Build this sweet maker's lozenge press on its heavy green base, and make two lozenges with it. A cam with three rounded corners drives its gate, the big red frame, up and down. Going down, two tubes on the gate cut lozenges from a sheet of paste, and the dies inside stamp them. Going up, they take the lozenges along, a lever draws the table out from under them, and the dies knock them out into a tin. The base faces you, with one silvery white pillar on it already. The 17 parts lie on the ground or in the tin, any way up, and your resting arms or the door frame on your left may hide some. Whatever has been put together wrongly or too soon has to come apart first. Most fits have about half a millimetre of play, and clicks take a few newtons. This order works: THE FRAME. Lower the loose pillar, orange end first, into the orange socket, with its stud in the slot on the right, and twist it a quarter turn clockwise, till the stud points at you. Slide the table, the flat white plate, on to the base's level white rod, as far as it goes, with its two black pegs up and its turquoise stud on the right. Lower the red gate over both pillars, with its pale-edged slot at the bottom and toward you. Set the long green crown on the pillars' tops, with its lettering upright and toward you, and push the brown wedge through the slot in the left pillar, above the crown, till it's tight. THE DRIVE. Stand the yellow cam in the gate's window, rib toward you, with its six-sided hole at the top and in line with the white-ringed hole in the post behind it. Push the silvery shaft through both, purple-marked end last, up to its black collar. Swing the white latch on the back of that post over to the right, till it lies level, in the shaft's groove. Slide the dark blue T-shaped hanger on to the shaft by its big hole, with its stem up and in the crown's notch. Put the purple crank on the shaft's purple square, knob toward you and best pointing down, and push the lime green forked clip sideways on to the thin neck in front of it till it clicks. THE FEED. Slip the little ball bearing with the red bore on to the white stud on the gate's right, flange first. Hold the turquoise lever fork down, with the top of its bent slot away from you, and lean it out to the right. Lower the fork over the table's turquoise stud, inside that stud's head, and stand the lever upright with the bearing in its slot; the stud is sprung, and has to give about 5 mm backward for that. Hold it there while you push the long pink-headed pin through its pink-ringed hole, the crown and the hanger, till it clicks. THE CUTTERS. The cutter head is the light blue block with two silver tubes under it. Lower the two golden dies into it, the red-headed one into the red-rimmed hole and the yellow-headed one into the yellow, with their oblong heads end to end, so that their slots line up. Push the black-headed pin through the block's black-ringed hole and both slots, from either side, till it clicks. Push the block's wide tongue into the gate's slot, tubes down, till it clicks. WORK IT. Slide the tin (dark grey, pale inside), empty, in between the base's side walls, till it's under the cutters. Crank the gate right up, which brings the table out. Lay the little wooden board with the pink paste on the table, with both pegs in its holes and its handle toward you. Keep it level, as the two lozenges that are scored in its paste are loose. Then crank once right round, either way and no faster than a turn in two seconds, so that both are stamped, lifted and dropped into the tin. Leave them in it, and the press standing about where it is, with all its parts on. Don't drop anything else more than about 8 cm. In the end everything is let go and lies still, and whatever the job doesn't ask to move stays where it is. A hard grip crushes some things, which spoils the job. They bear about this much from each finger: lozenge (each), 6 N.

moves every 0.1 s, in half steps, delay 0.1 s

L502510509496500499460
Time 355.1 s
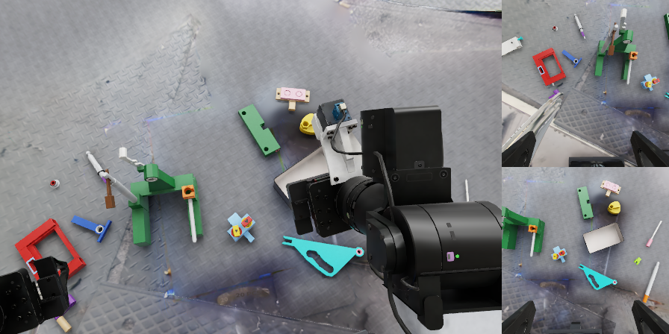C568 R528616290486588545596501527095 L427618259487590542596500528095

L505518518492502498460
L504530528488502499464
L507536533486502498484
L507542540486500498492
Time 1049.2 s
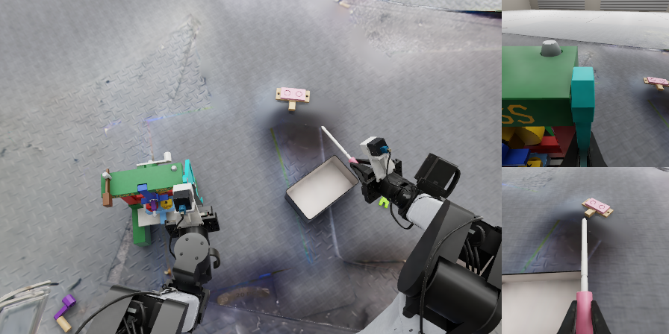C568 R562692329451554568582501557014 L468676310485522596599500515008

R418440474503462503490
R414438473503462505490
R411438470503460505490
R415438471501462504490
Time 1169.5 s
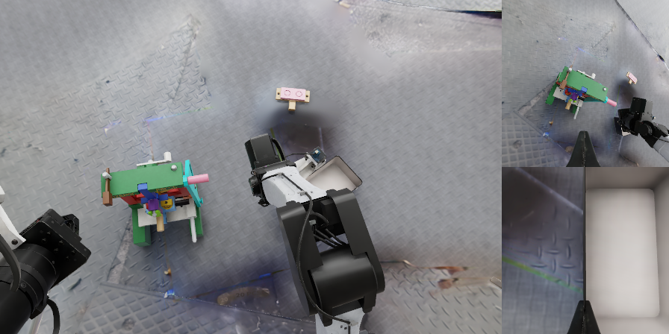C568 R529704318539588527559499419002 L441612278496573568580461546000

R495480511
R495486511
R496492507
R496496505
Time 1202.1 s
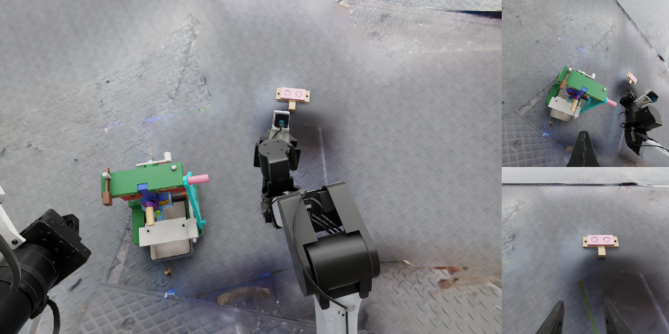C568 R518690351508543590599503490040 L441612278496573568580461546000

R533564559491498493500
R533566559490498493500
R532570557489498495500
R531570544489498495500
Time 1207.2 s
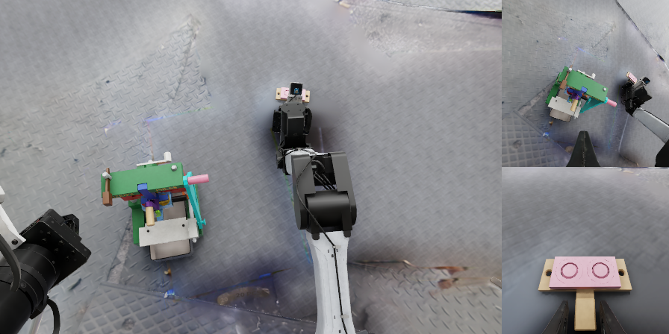C568 R531715385510546588599500489024 L441612278496573568580461546000

R500500500502500501484
R500500500500500500484
R498498499502500501484
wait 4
R500490500
R500482500
R498466491
R496450484500498500490
R494434469
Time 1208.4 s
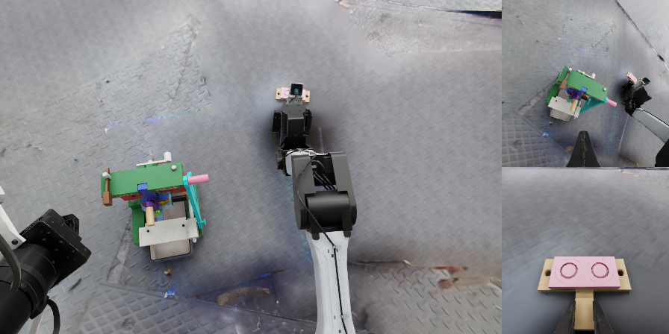C568 R531715384510546588599500489017 L441612278496573568580461546000

R490414462500496500490
R485404452502494501490
R480396446508494500490
R481402457510494501490
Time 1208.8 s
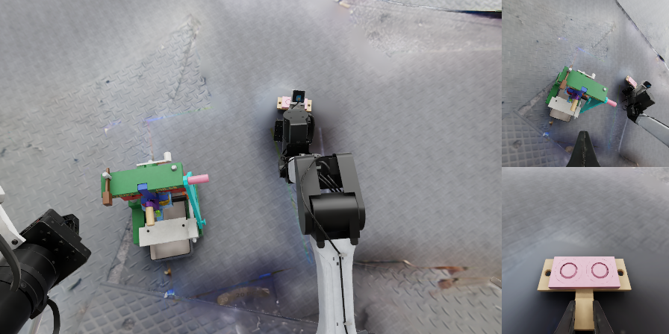C568 R532712374510551586599500489017 L441612278496573568580461546000

R474412451513492499490
R470420446515492500490
R466424436512492501490
R466424438514492502490
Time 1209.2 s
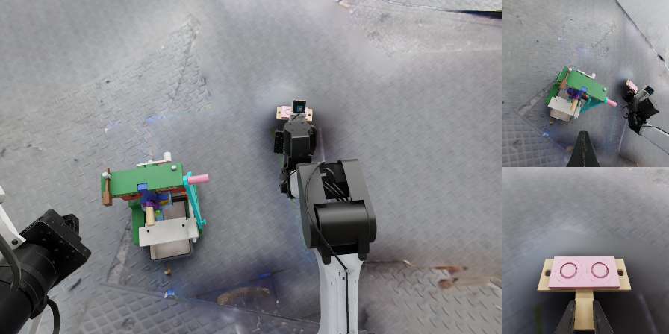C568 R530707362508552585600499491017 L441612278496573568580461546000

R468420439516492501490
R469422439516492501490
R468428437516492502490
R466432436516494502490
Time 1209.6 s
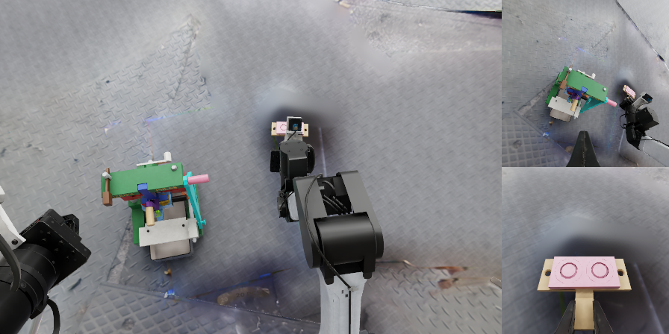C568 R526703349504552585600499495017 L441612278496573568580461546000

R466436436516494502490
R467440434514494502490
R469440435516496502490
R473442436514498502490
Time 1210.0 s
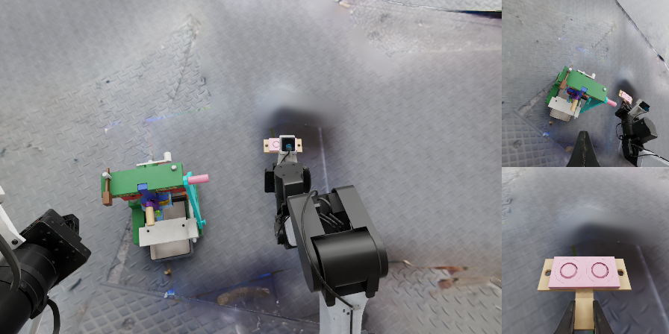C568 R521700335500552585600499501018 L441612278496573568580461546000

R471444435515500504490
R471448434513500504490
R471450434513502504490
R471454434513502504490
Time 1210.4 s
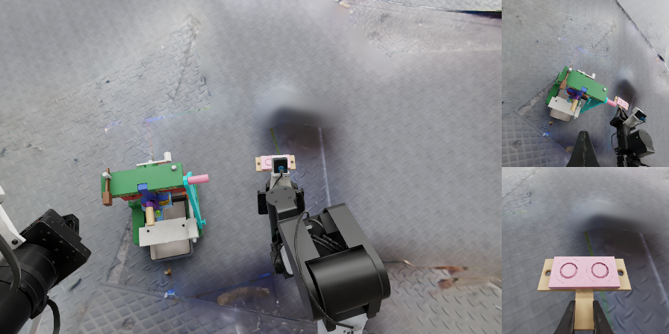C568 R516697322496552585600499505018 L441612278496573568580461546000

R469454435513502506490
R471458435513504506490
R469460435513504506490
R469462435511506505490
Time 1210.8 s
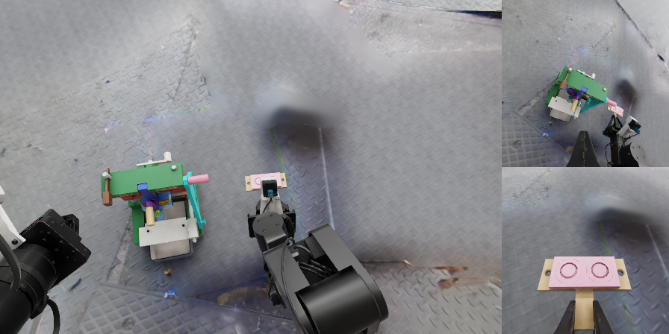C568 R510695309493551586600499509018 L441612278496573568580461546000

R471464435510506507490
R468466437510508507490
R469474435509508507490
R471480435507508506490
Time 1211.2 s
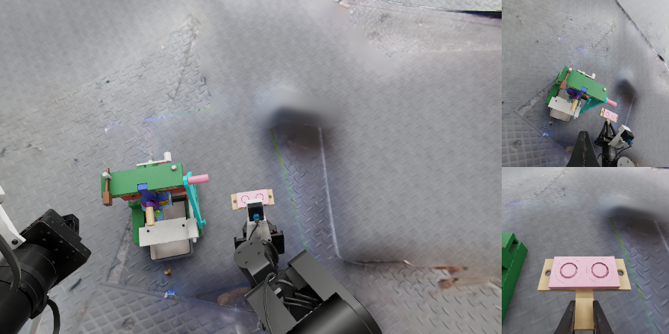C568 R502693297488549586599499514018 L441612278496573568580461546000

R471484435503510503490
R473488436501512502490
R472490438502512501490
R468494443501512498490
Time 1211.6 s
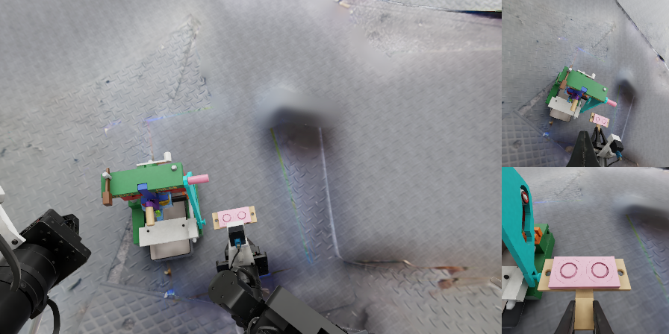C568 R492691286483548586598501518018 L441612278496573568580461546000

R465494448502514499490
R461492454502512499490
R460494459502514499490
R457496467503514497490
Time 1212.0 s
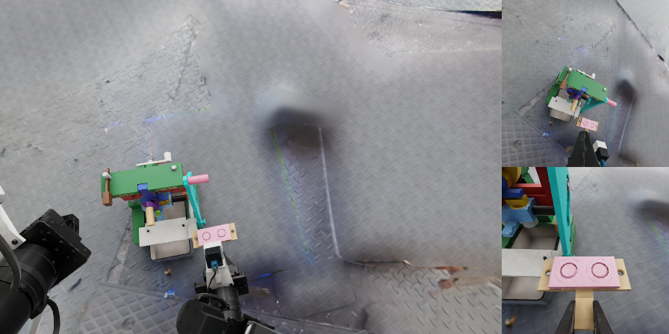C568 R481691277481548586598503520018 L441612278496573568580461546000

R454498470504514495490
R454506479503512490490
R454508487503512490490
R470504496505512491490
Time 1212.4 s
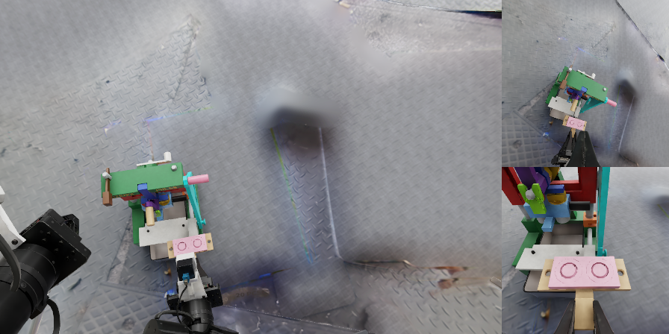C568 R467691272480548585598505520018 L441612278496573568580461546000

R470504504507510491490
R468504512507510490490
R462506523507508491490
R463502527507508491490
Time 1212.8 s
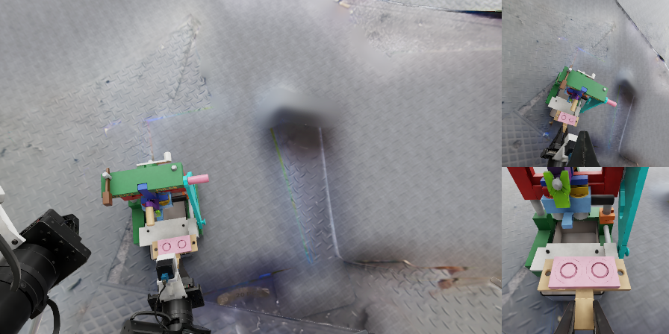C568 R458694272482549585598505518018 L441612278496573568580461546000

R478502533507506491490
R486502535507506491490
R500500529507506491490
R501498527506504493490
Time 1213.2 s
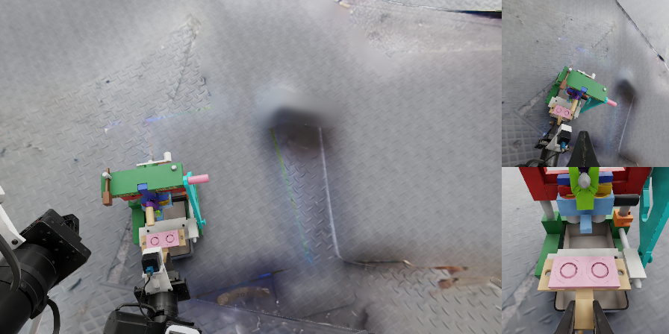C568 R452697277484548586599504516018 L441612278496573568580461546000

R497494524506502493490
R498494522505502495490
R498494522
R498494520
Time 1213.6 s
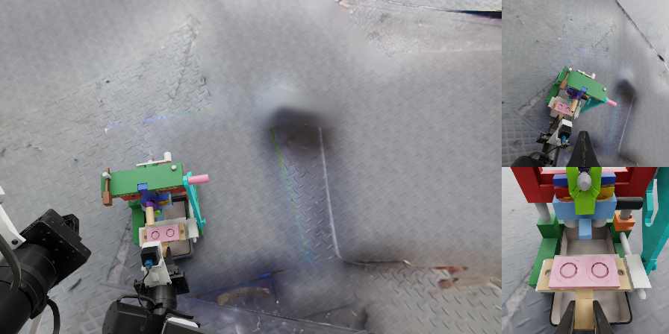C568 R452697279485547587599503516018 L441612278496573568580461546000

R498494520
R498496520
R498496520
R500496515
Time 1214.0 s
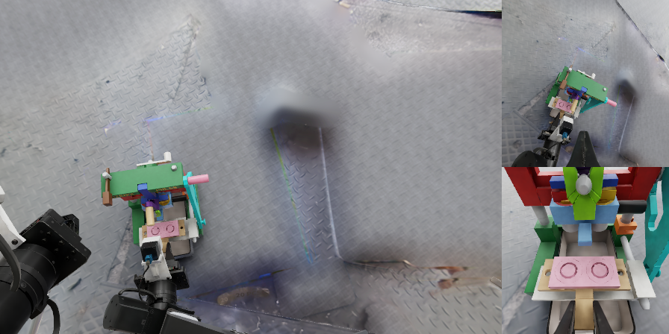C568 R451698282485547587599503515018 L441612278496573568580461546000

R501494511
R500492506
R501492504
R503492505
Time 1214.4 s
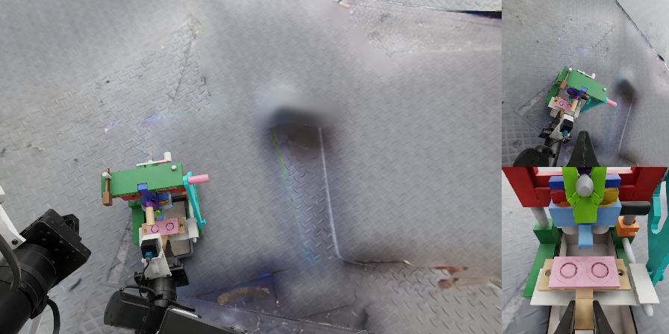C568 R451698283485547587599503516018 L441612278496573568580461546000

R503494505
R503494503
R503494503
R506496502
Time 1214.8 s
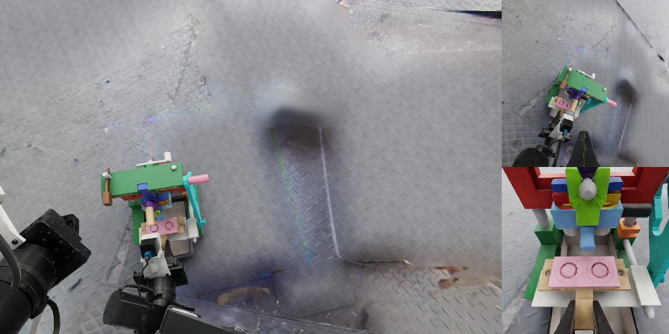C568 R451698283485547587599502516018 L441612278496573568580461546000

R506496502
R506496502
R504494501
R502494501
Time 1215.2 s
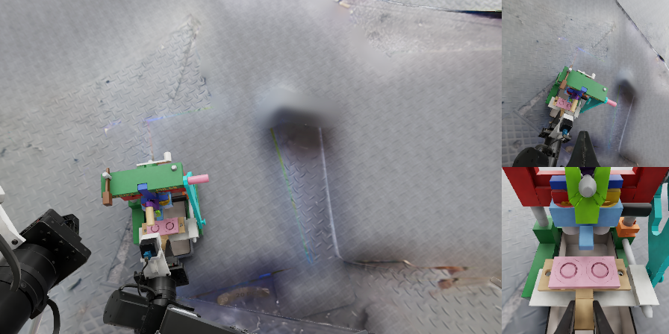C568 R451698283485547587599501516018 L441612278496573568580461546000

R501494502
R499494502
R499494502
R500494500
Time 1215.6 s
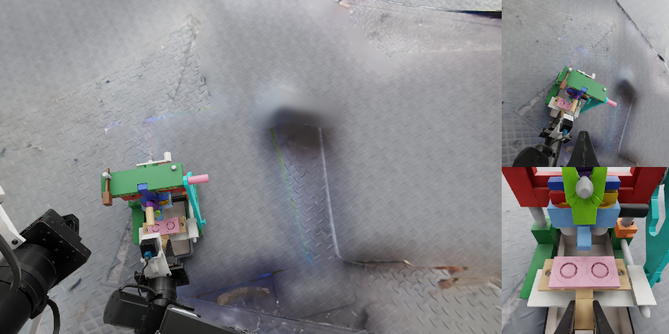C568 R451698283486547587599500515018 L441612278496573568580461546000

R498496499
R498498499
R498500499
R498504501
R498506501
R498508501
R498510501
R500512500
R500516500
R500518500
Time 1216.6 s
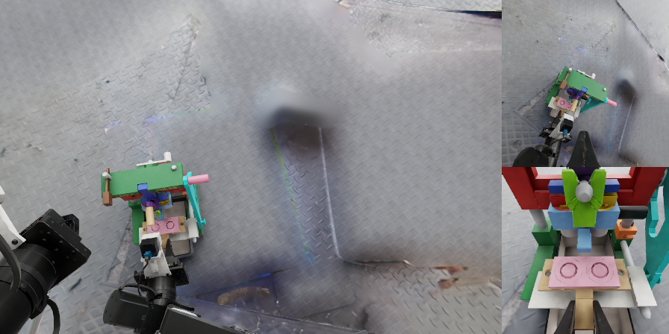C568 R451698284486546588599501515018 L441612278496573568580461546000

R502522501
R502524499
R502526499
R502524499
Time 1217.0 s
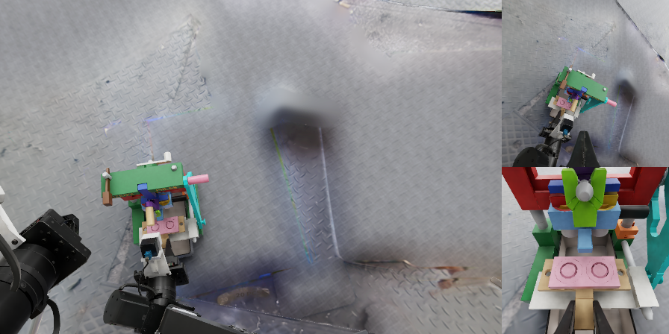C568 R451698284486546588599502515018 L441612278496573568580461546000

R502522499
R502518499
R502518499
R502518499
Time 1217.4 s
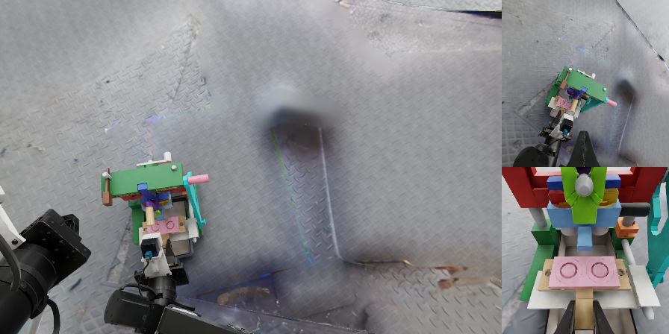C568 R451699284486546588599502515018 L441612278496573568580461546000

R502518499
R502516499
R501510498
R498504499
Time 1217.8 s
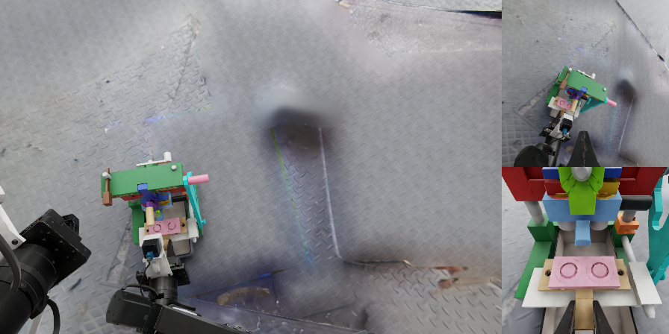C568 R452701284486546588599501515018 L441612278496573568580461546000

hold
hold
R498502499500500500520
R498500499500500500520
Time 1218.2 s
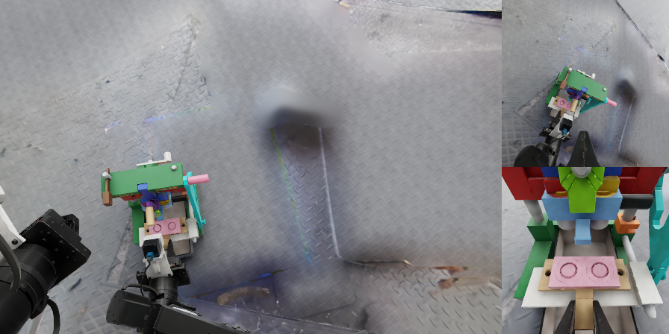C568 R452701284486546588599501515019 L441612278496573568580461546000

R498500499500500500517
hold
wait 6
R504490485
R506476473
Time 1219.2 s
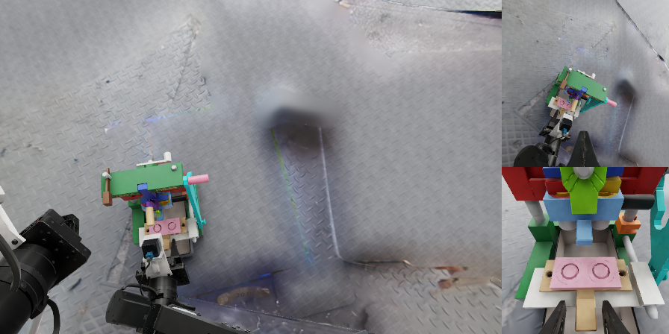C568 R451701284486546588599501515036 L441612278496573568580461546000

R510446472
R508414471
R508388488499502504500
R512384501496502501500
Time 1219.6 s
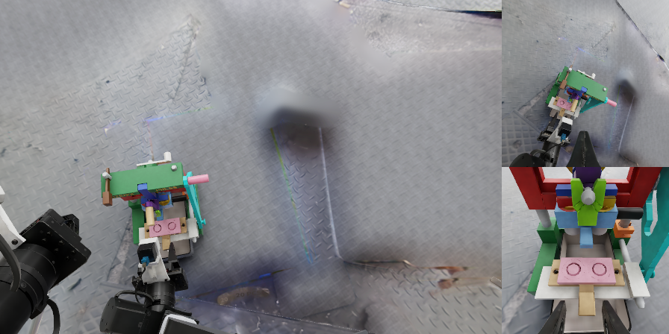C568 R451693281486546588599501516036 L441612278496573568580461546000

R514388510493500496500
R511390513491498493500
R507412521491498493500
R506434523490496491500
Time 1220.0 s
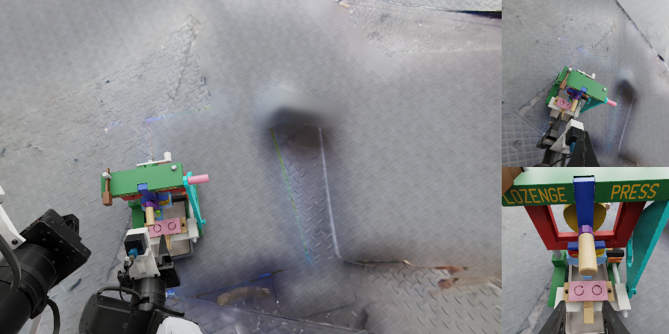C568 R451674283486546588599504514036 L441612278496573568580461546000

R505468512490494491500
R506488502492494491500
R502494494495494496500
R497490495496494501500
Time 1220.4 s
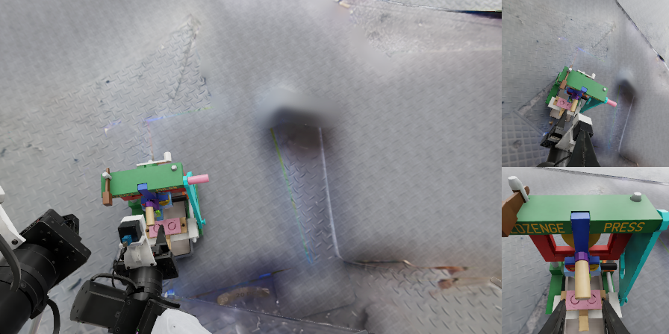C568 R452669285488548587599499514036 L441612278496573568580461546000

R495488495495494503500
R495488495497494503500
R497486497497496503500
R498490499
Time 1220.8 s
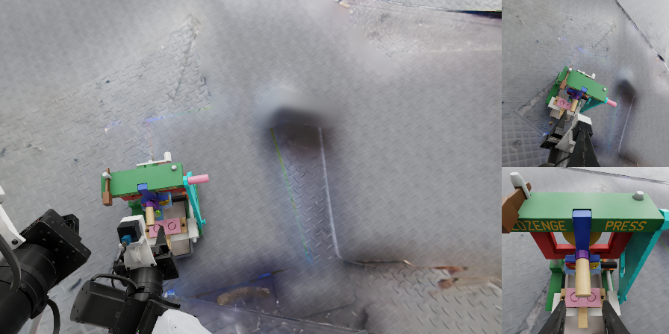C568 R452669285487549586599499515036 L441612278496573568580461546000

hold
hold
hold
hold
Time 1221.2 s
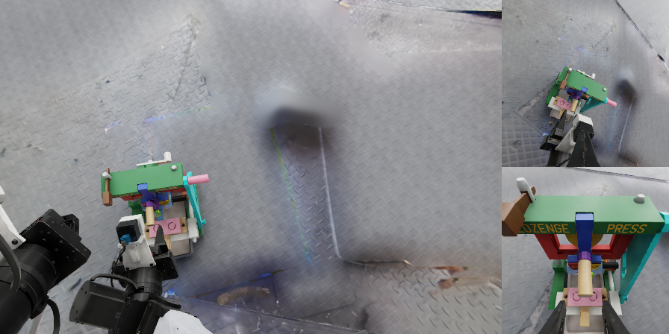C568 R451668285486550585599500516036 L441612278496573568580461546000

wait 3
R497500512
R496500520
R493500525
R489502518
R485504515
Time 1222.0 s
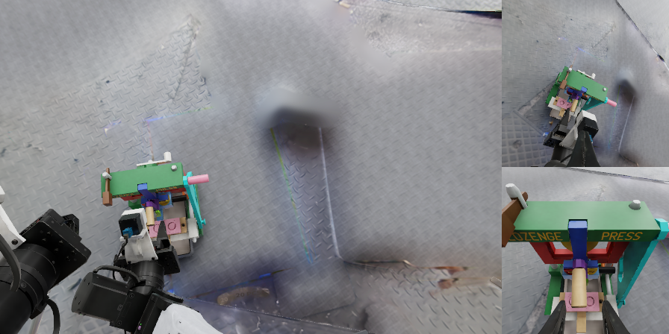C568 R452667288487550586599500515036 L441612278496573568580461546000

R485510515
R487512515
R487516517
R487516517
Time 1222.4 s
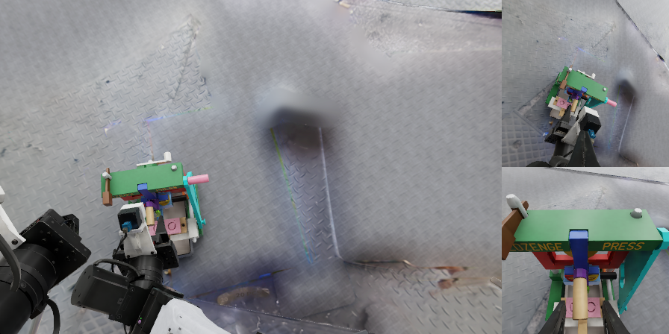C568 R452667290487550586599500515036 L441612278496573568580461546000

R487516515
R489514509
R488514505
R489514503
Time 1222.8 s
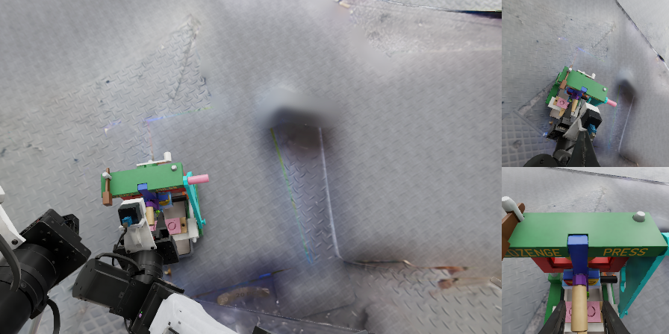C568 R451667291487550586599500515036 L441612278496573568580461546000

R489514501
R489514501
R491512502
R494506500
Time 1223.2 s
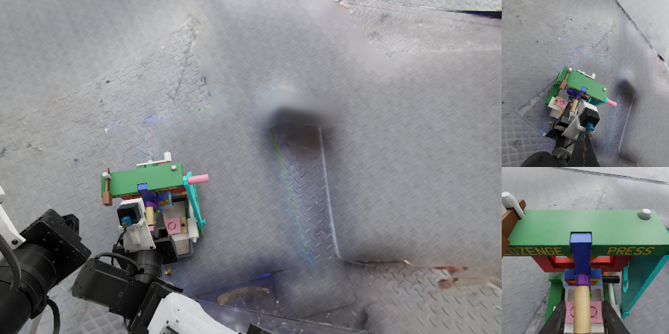C568 R451668292486550586599500516036 L441612278496573568580461546000

hold
hold
hold
R501500498500500500473
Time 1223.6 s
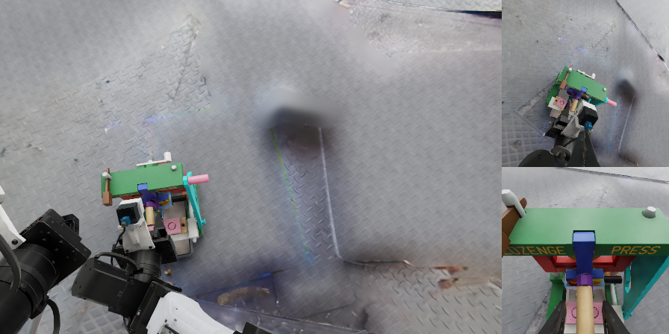C568 R450669292486550586599500516036 L441612278496573568580461546000

R501500498500500500473
R501500498500500500487
hold
hold
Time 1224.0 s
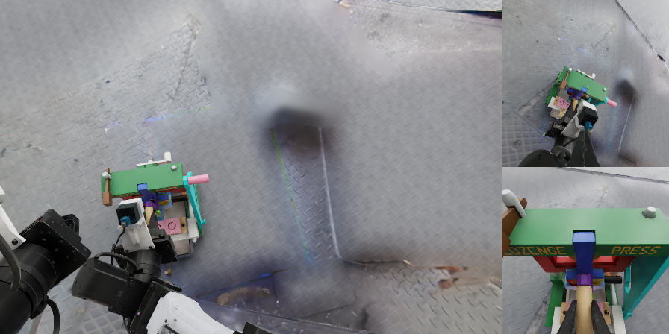C568 R450669292486550586599500516014 L441612278496573568580461546000

hold
R502500501500500500506
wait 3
R506500500
R510500501
R518502501
R529506502
R536510504
R542514506
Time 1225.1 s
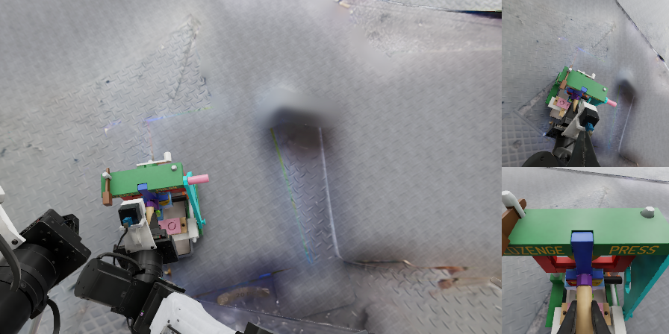C568 R451669292484549586599502517014 L441612278496573568580461546000

R544520506500502494500
R548526507498502491500
R546532507498502491500
R546538507496504491500
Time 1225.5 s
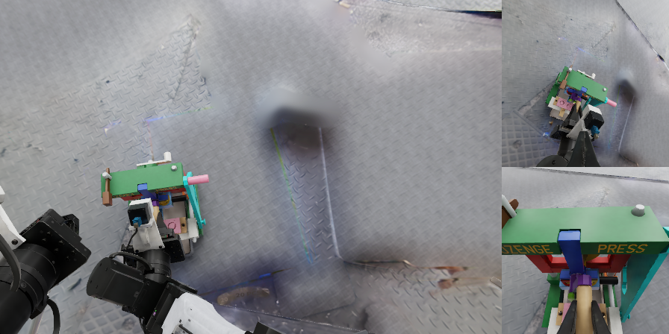C568 R454669292483548586598504518014 L441612278496573568580461546000

R538542505496502493500
R532544505496502493500
R522546502497500495500
R515546500
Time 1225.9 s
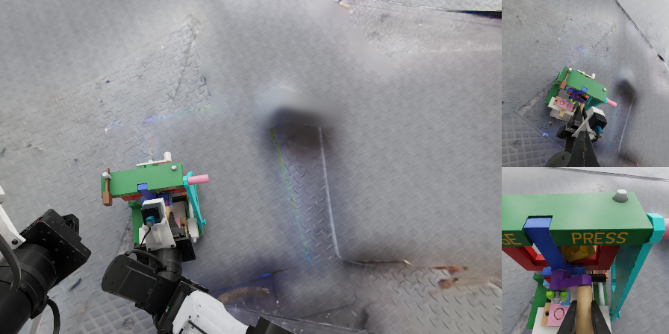C568 R458674293485549586599502516014 L441612278496573568580461546000

R506540500
R501534498
R496532499
R492530498
